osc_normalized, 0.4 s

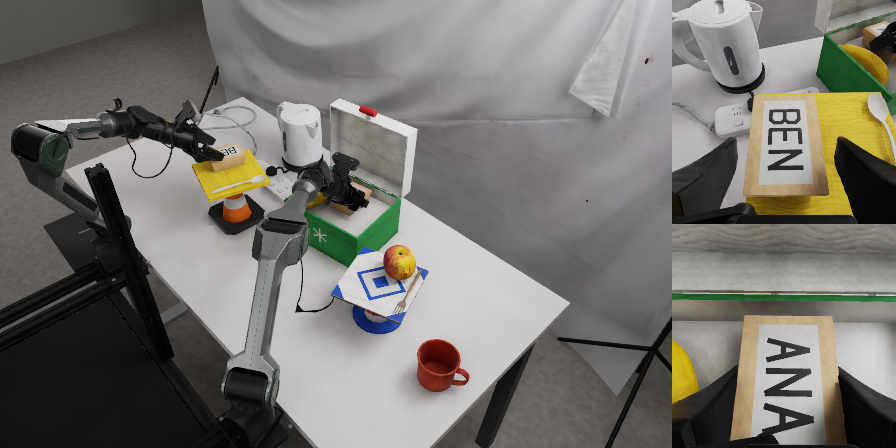R 543 11 108, 65 11 -75, 17 -99 0, 65. L 321 314 217, 77 -21 -60, -27 -96 -1, 75. Camera -230 -798 1037, 49 55 -68, 75 -67 0

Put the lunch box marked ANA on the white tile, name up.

[-0.006, -0.005, 0.139, 0.008, -0.004, -0.009, -0.06, 0.001, -0.001, -0.002, -0.002, 0.003, -0.006, -0.50]
